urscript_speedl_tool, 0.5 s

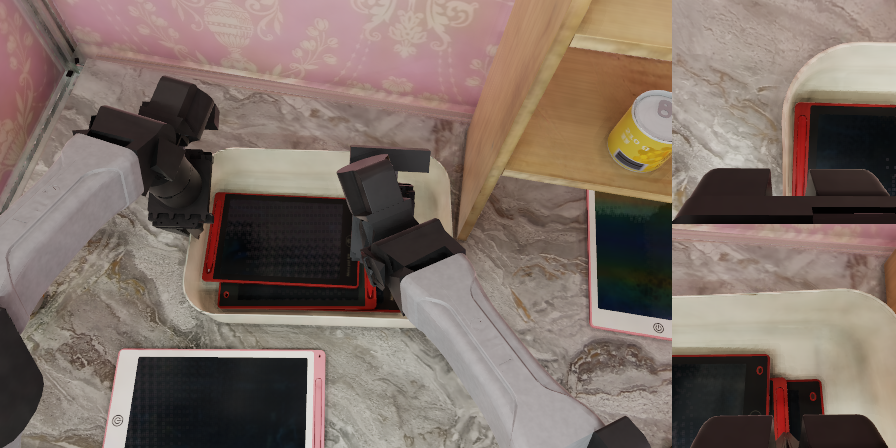R 58 715 309, 0 78 63, 100 3 -4, 0. L -194 710 318, 0 97 24, 100 1 -3, 3. Camera 775, 0 91 42, 100 -1 0

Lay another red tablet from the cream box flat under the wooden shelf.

speedl(in_tool([-0.017, -0.004, 0.023, 0.00, 0.00, 0.00]), a=5) # right
rq_move(255) # right
speedl(in_tool([0.000, 0.000, 0.000, 0.00, 0.00, 0.00]), a=5) # left
rq_move(255) # left
